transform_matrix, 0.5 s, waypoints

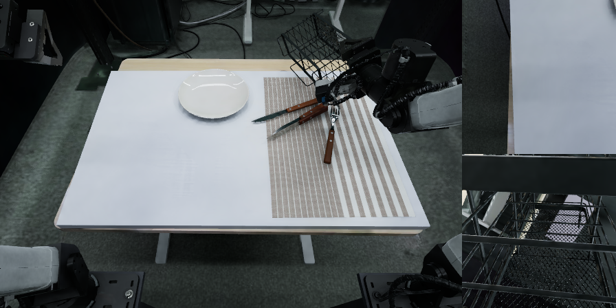R 493 -241 147, 96 18 -21, 11 47 88, 83. L 275 349 304, 47 -1 -88, -1 -100 0, 94. Camera -67 40 550, 57 0 -82, 0 -100 0
right matrix: -0.254 0.107 0.961 0.493 0.866 0.467 0.177 -0.241 -0.430 0.878 -0.211 0.147; gripper: 0.083
left matrix: 0.880 -0.014 0.474 0.275 -0.012 -1.000 -0.006 0.349 0.474 -0.001 -0.881 0.304; gripper: 0.094

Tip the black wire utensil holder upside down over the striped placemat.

right matrix: -0.068 0.156 0.985 0.438 0.849 0.528 -0.025 -0.185 -0.524 0.835 -0.168 0.212; gripper: 0.043
left matrix: 0.880 -0.014 0.474 0.275 -0.012 -1.000 -0.006 0.349 0.474 0.000 -0.880 0.304
